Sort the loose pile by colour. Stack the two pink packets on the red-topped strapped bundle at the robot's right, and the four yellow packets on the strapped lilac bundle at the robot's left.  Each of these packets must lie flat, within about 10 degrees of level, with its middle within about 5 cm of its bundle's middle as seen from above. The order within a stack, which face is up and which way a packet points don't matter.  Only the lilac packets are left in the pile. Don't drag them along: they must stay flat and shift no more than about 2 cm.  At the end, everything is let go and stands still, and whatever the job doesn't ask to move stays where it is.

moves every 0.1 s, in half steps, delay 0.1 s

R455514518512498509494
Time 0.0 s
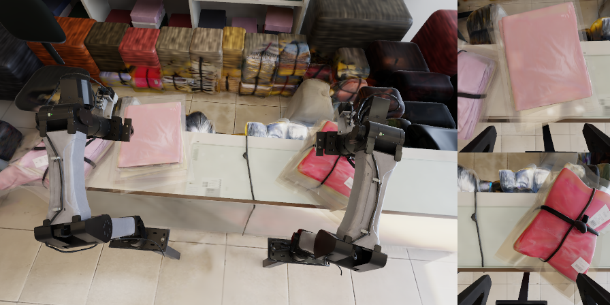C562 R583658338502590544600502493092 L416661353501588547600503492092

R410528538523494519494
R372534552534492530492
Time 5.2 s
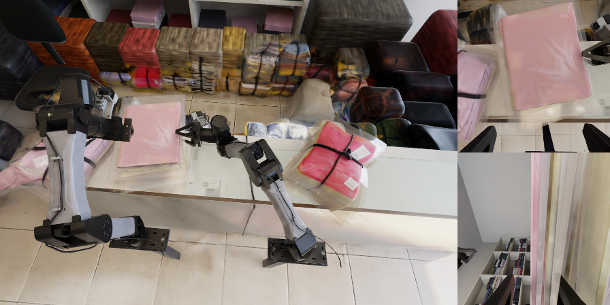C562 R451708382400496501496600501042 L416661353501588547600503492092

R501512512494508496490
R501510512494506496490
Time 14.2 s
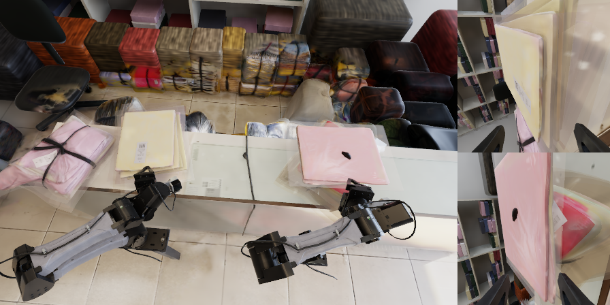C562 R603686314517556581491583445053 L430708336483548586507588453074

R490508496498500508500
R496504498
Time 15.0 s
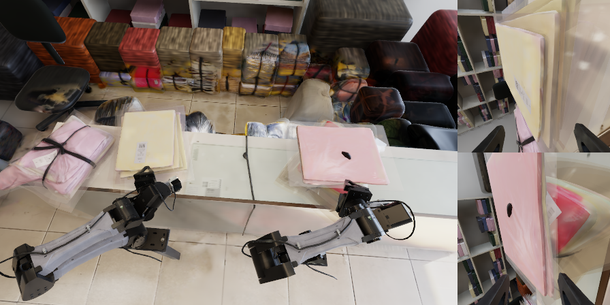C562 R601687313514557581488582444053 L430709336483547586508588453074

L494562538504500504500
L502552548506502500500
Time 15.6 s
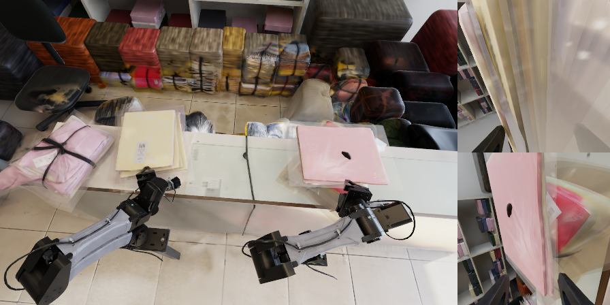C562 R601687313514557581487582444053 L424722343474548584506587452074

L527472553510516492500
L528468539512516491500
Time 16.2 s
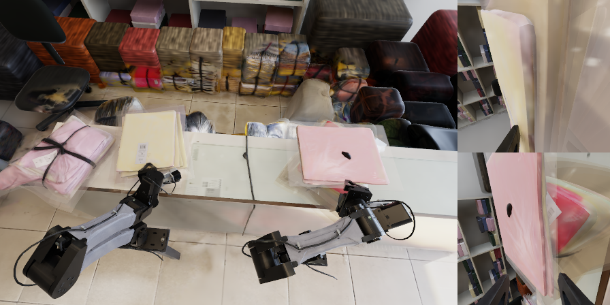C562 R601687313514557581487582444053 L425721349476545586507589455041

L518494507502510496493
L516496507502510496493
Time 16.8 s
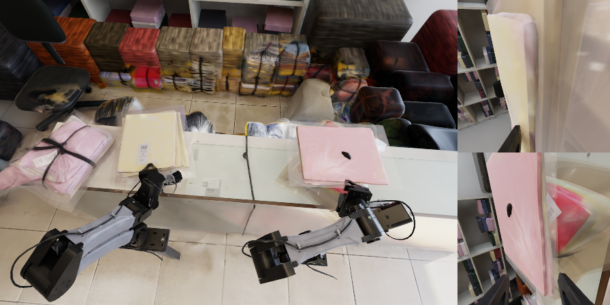C562 R601687313514557581488582444053 L427719348480543588508590458038

L505514448492502504500
L494520454490498506500
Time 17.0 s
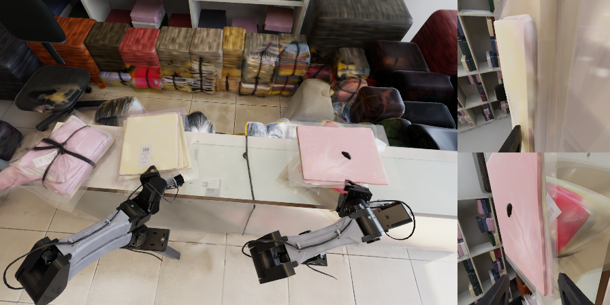C562 R601687313514557581488582444053 L430718344484542589509591459038

L485518471490494506500
L483516481490494506500
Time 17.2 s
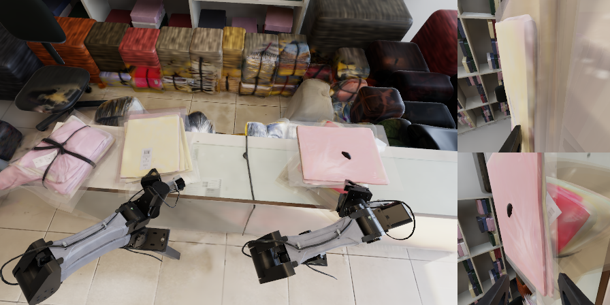C562 R601687313514557581488582444053 L431718342485542590509591459037

L483508489490496506540
L486502495492496506540
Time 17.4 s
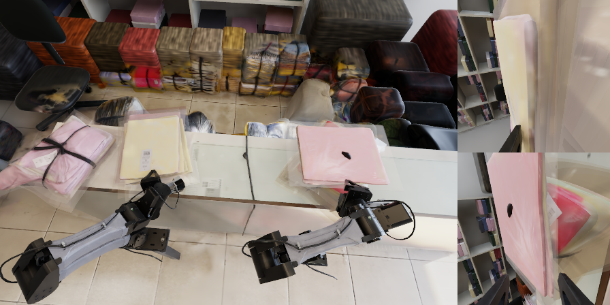C562 R601687313514557581488582444053 L430719341483543589508590458046

L490496500496498504537
L496494504498498500516
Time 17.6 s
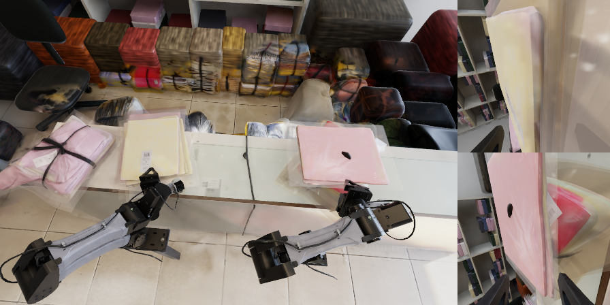C562 R601687313514557581488582444053 L430721340482544588507590456080

L495500516500500500508
L493506530
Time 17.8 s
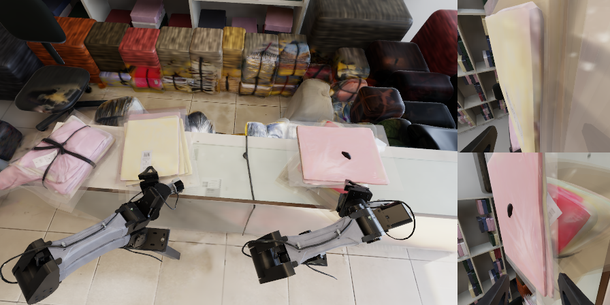C562 R601687313514557581488582444053 L429721340481544588507590456091

L498514542
L506516546500508498500
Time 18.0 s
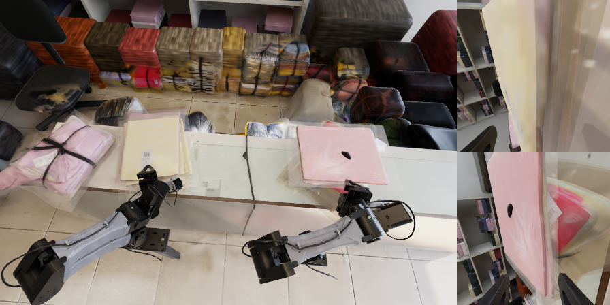C562 R601687313514557581488582444053 L426722342477545586507589455091

L520502539504512494500
L523494525506514492500
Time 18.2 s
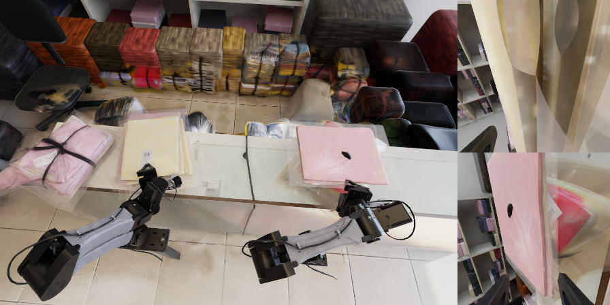C562 R601687313514557581488582444053 L425724344475546585507589454091

L521492511504514494460
L514490507502510496460
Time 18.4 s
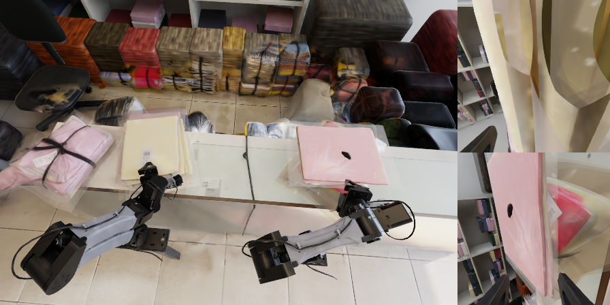C562 R601687313514557581488582444053 L426724346477545586506589455081

L512484507502508496474
L510486504498508498492
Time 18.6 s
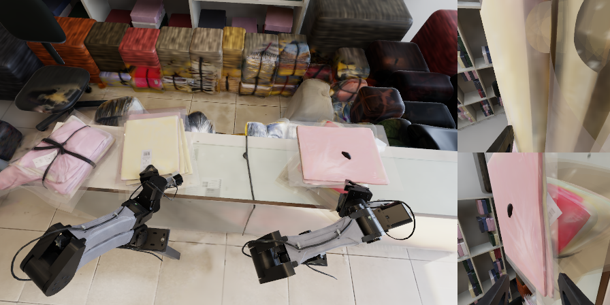C562 R601687313514557581488582444053 L427723346478544587508590457053

L508474504500508500489
L508464504504508504491
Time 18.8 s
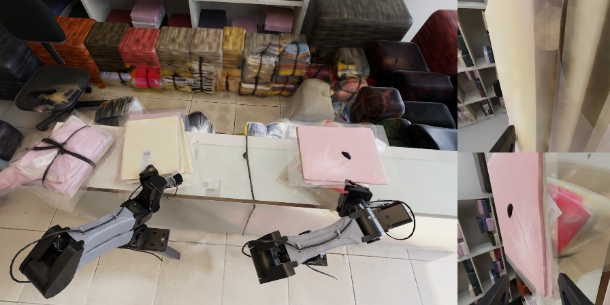C562 R601687313514557581488582444053 L427722346478543588509590458049

L508450508510508506484
L506442510518508509486
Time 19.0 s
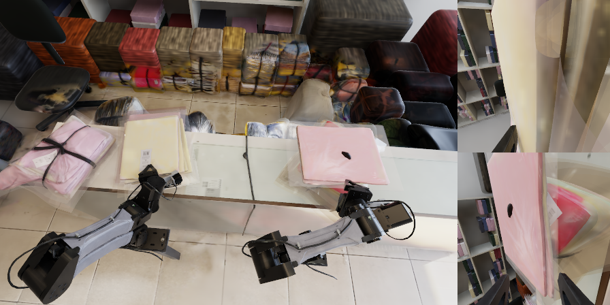C562 R601687313514557581488582444053 L427719347479540589509591461045

L505430514523506511484
L505424514525506513488
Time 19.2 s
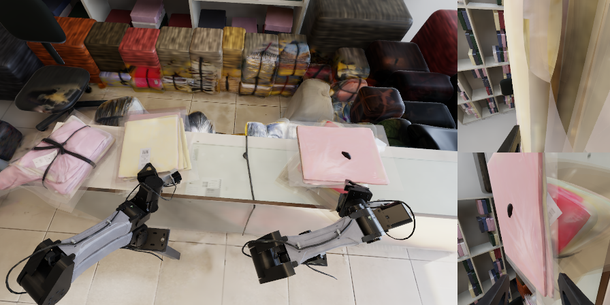C562 R601687313514557581488582444053 L426715347479535591508594466038

L505418518529506513490
L505414520529506513492
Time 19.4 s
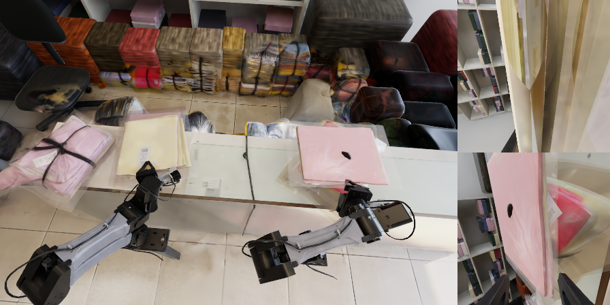C562 R601687313514557581488582444053 L426710348479529593507596472033

L505418522529504511493
L505414522530504509494
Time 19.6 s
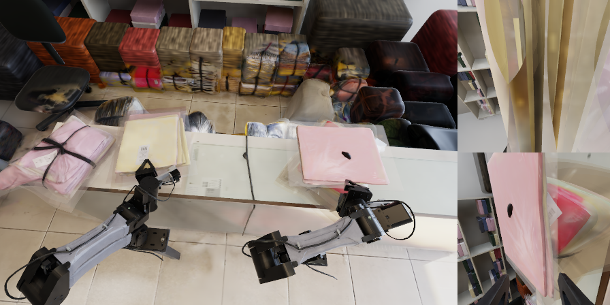C562 R601687313514557581488582444053 L426707349479525594502597475031

L507422520528504503495
L505430516526502497505
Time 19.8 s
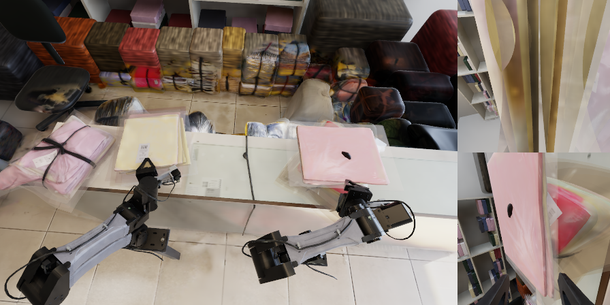C562 R601687313514557581488582444053 L427706349479522595498597477030

L503436514524500493500
L503438514524500491500
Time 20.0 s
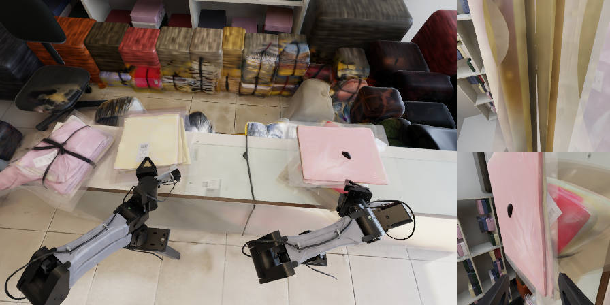C562 R601687313514557581488582444053 L427705350479521595495597477030

L503438514523500489500
L503438514523500489500
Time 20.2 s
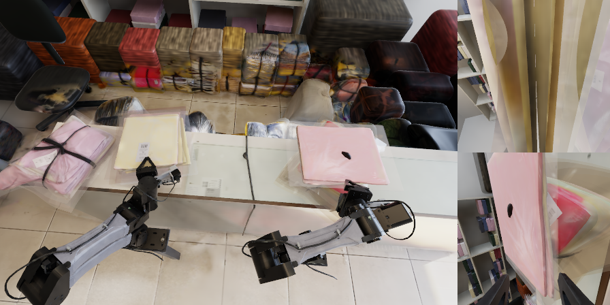C562 R601687313514557581488582444053 L427705350479521596495597477030

L505442514523500487500
L505446512521500487500
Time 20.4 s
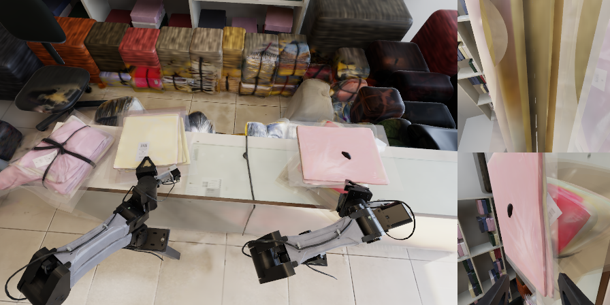C562 R601687313514557581488582444053 L426704350479520596494597478030

L506450510521500487500
L508454510519500487500
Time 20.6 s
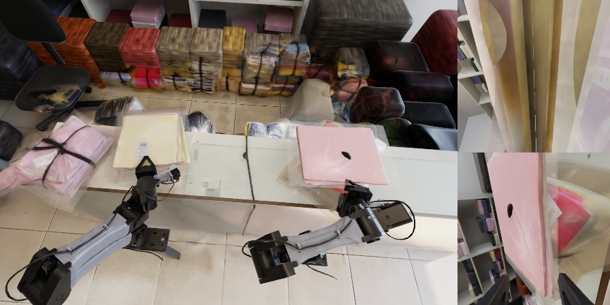C562 R601687313514557581488582444053 L426703350479519596494598479030

L508460508515502487500
L506468506511500489500
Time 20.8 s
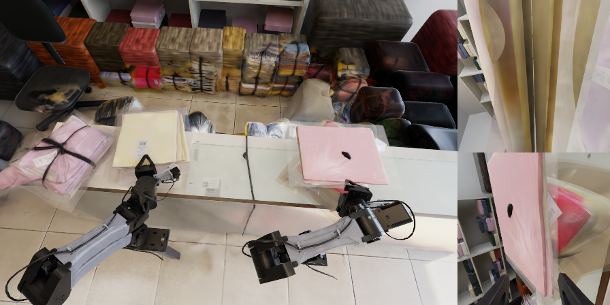C562 R601687313514557581488582444053 L426701351479516596495598482030

L504478504508500492500
L504484504506500494500
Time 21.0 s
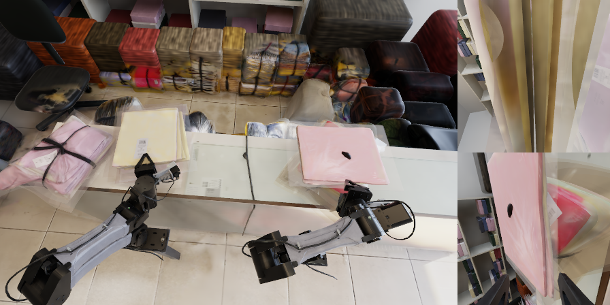C562 R601687313514557581488582444053 L427699351479515597497599485030

L502490502
hold
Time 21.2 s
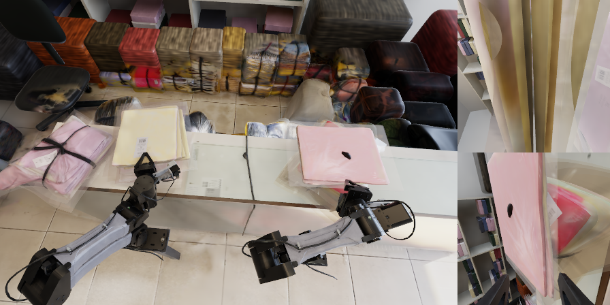C562 R601687313514557581488582444053 L427698352480513597498599486030

hold
hold
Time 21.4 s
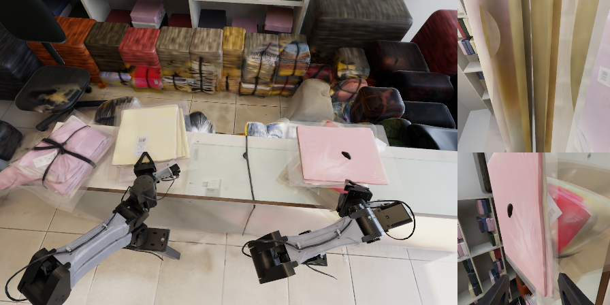C562 R601687313514557581488582444053 L427697352480513597499599487030

hold
hold
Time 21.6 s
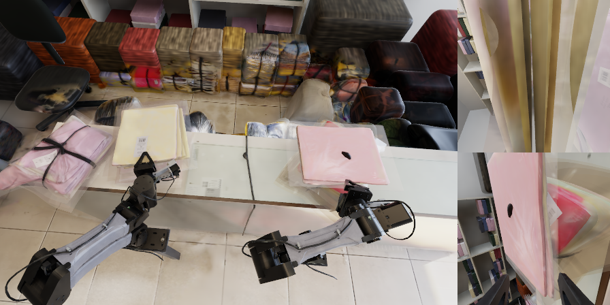C562 R601687313514557581488582444053 L427697352480513597499599487030

hold
hold
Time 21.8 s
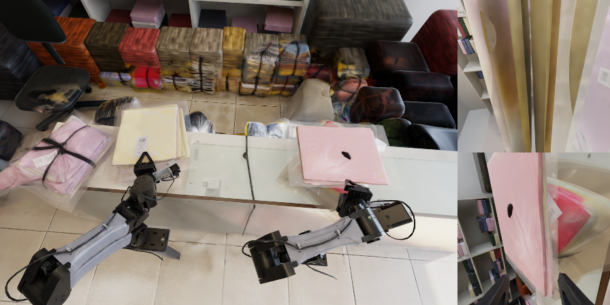C562 R601687313514557581488582444053 L427697352480513597500599487030

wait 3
L484496499500494502500
L468488500500488502500
L432470499502474502500
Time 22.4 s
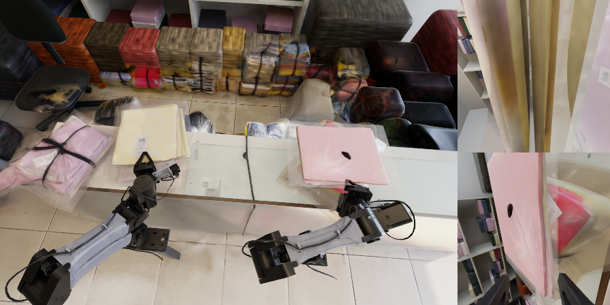C562 R601687313514557581488582444053 L426697352479512597500599488029

L404456501502462504500
L384458496500454506500
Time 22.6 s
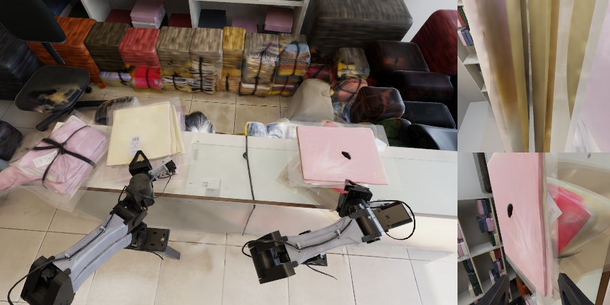C562 R601687313514557581488582444053 L420693352471510595503599490029

L381466490496452508500
L385486482492452510500
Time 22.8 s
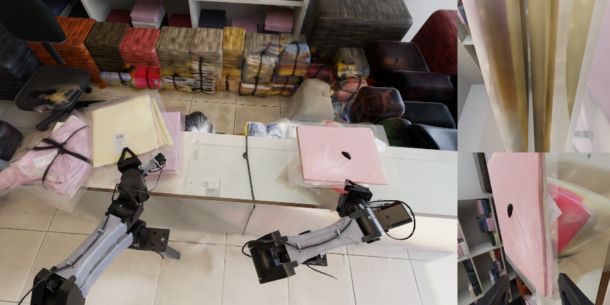C562 R601687313514557581488582444053 L409688351456508590505600494029

L389500477492452508500
L390512471490452508500
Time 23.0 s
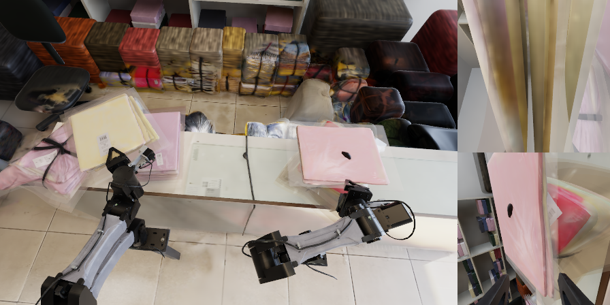C562 R601687313514557581488582444053 L401686350446507584505600495029

L390512467494450506500
L390508465498450506500
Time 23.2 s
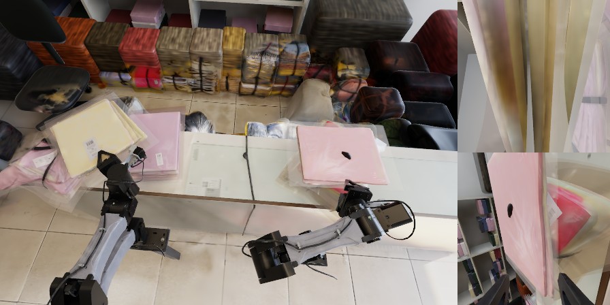C562 R601687313514557581488582444053 L389687346431509572505600492029

L390502463504450508500
L388502467506452508500
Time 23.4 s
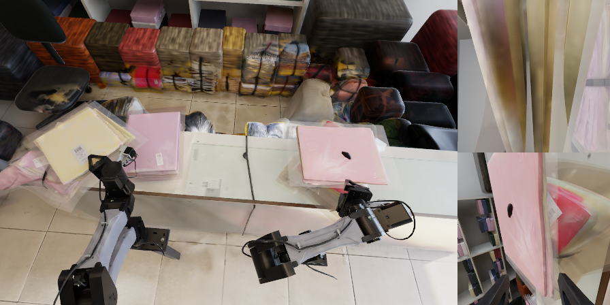C562 R601687313514557581488582444053 L380690343421511561506599490029

L390504471508456510500
L408512492508472510500
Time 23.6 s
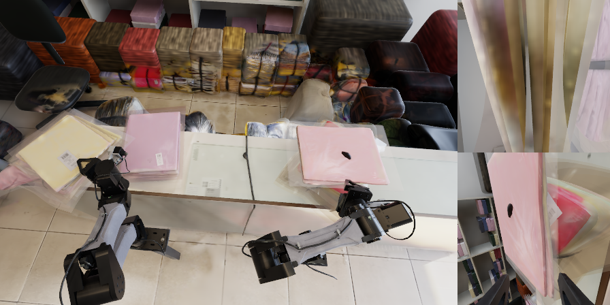C562 R601687313514557581488582444053 L370692339413511548507599490029

L425512514512488509500
L459496524512502509500
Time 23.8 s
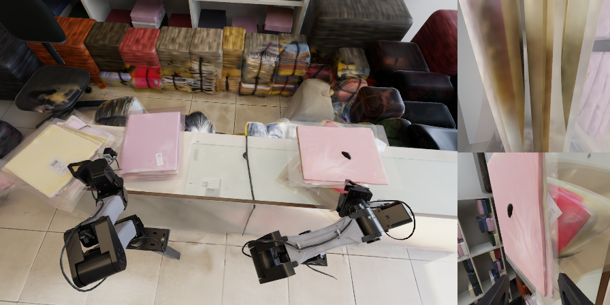C562 R601687313514557581488582444053 L361695337408511538508599490030

L485486521510508510500
L501480514508510510500
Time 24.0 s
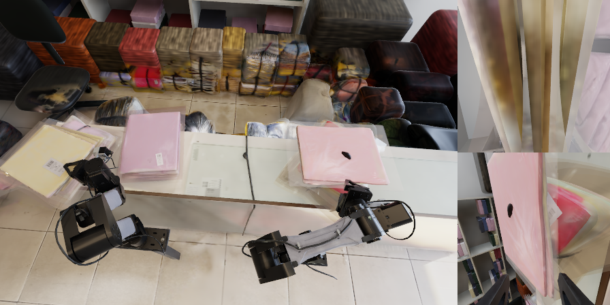C562 R601687313514557581488582444053 L358697338407510537508599492030

L502482510506508508500
L502492506502506506500
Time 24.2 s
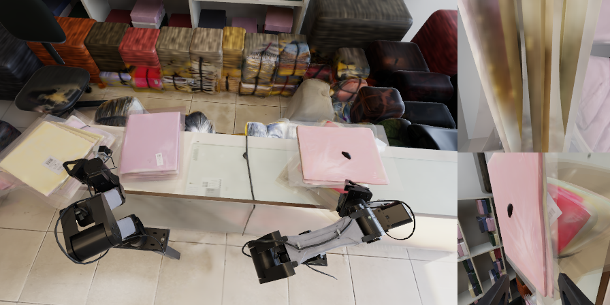C562 R601687313514557581488582444053 L358695339408508538506600495030

L502498504498504504500
hold
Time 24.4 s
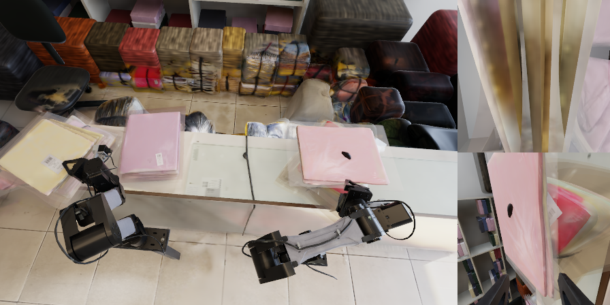C562 R601687313514557581488582444053 L358694340408506539505600496029

L502504500
L502506500
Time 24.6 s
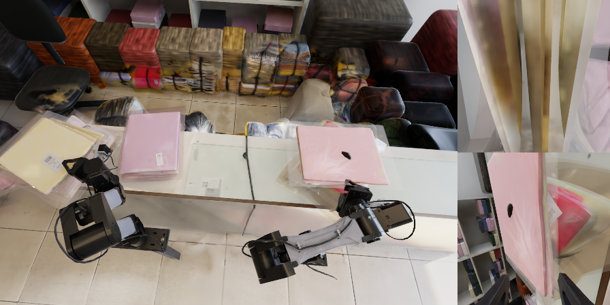C562 R601687313514557581488582444053 L358694340408505540504600495029

L502508498
L502508496
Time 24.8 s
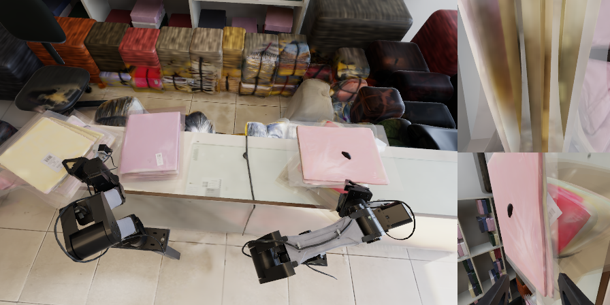C562 R601687313514557581488582444053 L358693341409505540503600495029

L502508496
L502508496
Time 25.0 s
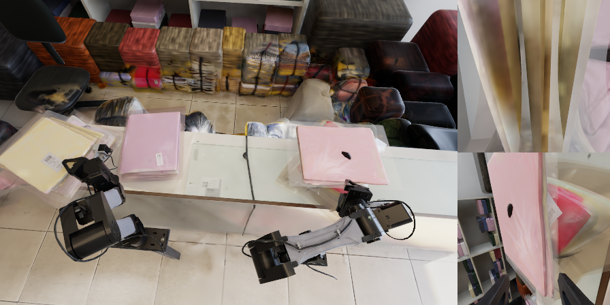C562 R601687313514557581488582444053 L358693341409505540503600495029

L502508496
L502508496
L500504498
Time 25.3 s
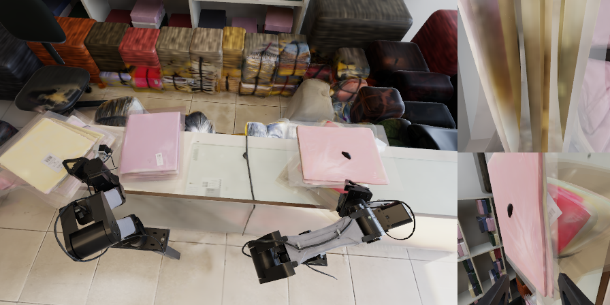C562 R601687313514557581488582444053 L358694340409505540503600495029

hold
hold
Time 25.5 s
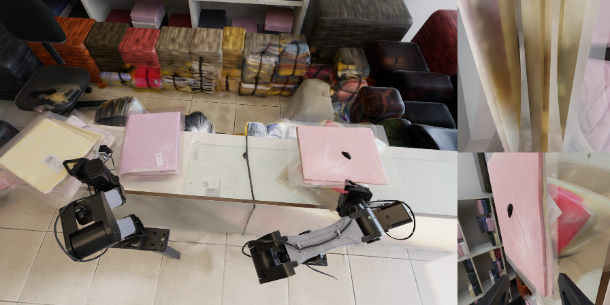C562 R601687313514557581488582444053 L358694340409506540504600494030

hold
L500514500
L500526500
L500538500
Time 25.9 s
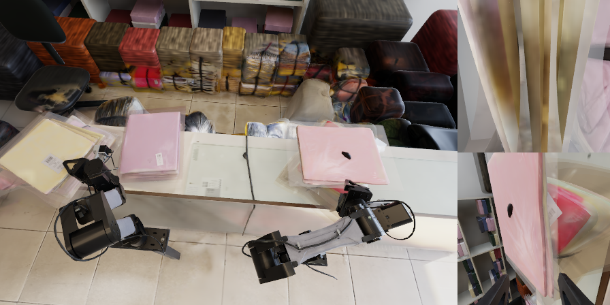C562 R601687313514557581488582444053 L358695340409506540504600494030

L500538500
L500530500
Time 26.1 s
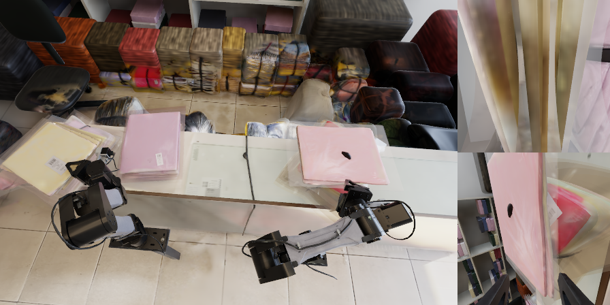C562 R601687313514557581488582444053 L358699340409507540505600493030

L502536498
L502534496
